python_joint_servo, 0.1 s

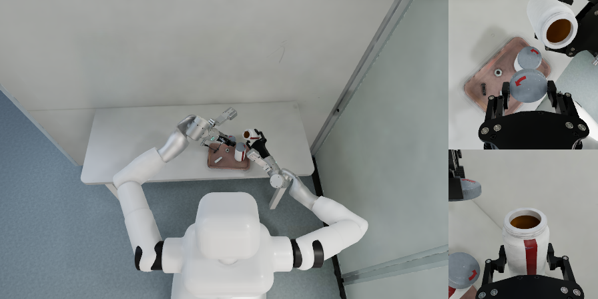R joints 42 54 -69 -102 18 2 -27, 566 -136 185, 91 42 5, 27 -67 69, 53. L joints -81 26 69 -84 -104 68 20, 525 -23 213, 32 -51 -79, -74 -66 13, 50. Camera -147 31 1257, 51 -3 -86, -1 -100 2
right.servo_j([0.725, 0.950, -1.207, -1.788, 0.312, 0.041, -0.476])
right.gripper.move(0.053)
left.servo_j([-1.413, 0.460, 1.209, -1.467, -1.816, 1.182, 0.344])
left.gripper.move(0.050)

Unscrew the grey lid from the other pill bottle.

right.servo_j([0.726, 0.953, -1.206, -1.789, 0.315, 0.045, -0.475])
right.gripper.move(0.012)
left.servo_j([-1.519, 0.515, 1.367, -1.453, -1.630, 1.169, 0.056])
left.gripper.move(0.010)
